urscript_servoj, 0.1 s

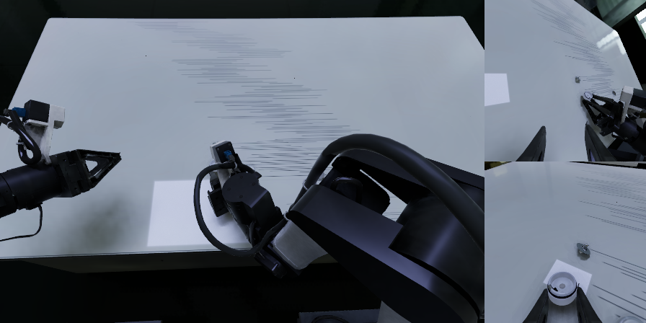R joints 45 115 27 60 17 9, 328 25 20, 81 40 -43, 43 -90 -2, 26. L joints 24 76 36 -19 54 8, 305 215 126, 61 -62 -50, -25 -75 61, 38. Camera 64 0 561, 47 -4 -88, -5 -100 3
servoj([0.7775, 2.0009, 0.4748, 1.0556, 0.2900, 0.1648]) # right
rq_move(183) # right
servoj([0.4113, 1.3290, 0.6333, -0.3353, 0.9433, 0.1342]) # left
rq_move(150) # left

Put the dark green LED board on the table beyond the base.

servoj([0.7893, 2.0491, 0.4566, 1.1254, 0.3197, 0.1496]) # right
rq_move(255) # right
servoj([0.4113, 1.3289, 0.6333, -0.3353, 0.9417, 0.1342]) # left
rq_move(151) # left
